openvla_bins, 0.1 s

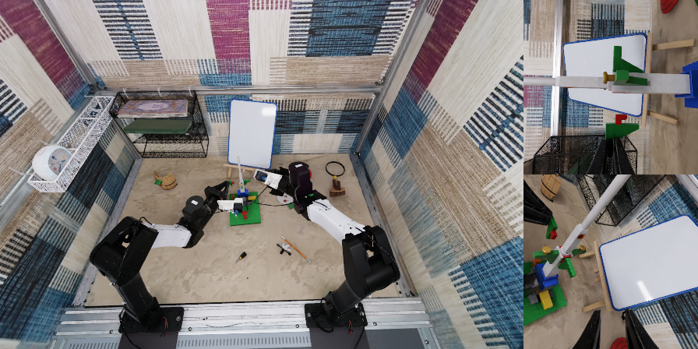R 19 0 876, -62 -33 71, 36 -92 -12, 20. L -141 40 906, 44 -68 59, 1 66 75, 7. Camera 902, -1 -62 -78

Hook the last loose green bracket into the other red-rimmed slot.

128 128 128 128 128 128 53 129 127 128 128 128 127 0
